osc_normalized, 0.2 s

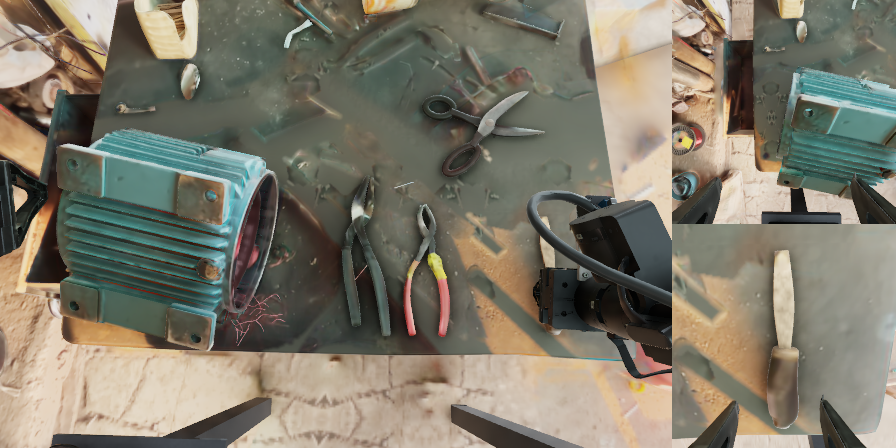R 243 -219 56, 24 -2 -97, -2 -100 1, 57. L 278 354 306, 46 1 -89, -1 -100 -2, 92. Camera 155 52 658, 28 3 -96, 2 -100 -2

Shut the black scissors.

[0.139, 0.020, -0.001, 0.038, 0.023, -0.219, -0.80, 0.000, 0.000, 0.000, 0.000, 0.000, 0.000, -1.00]
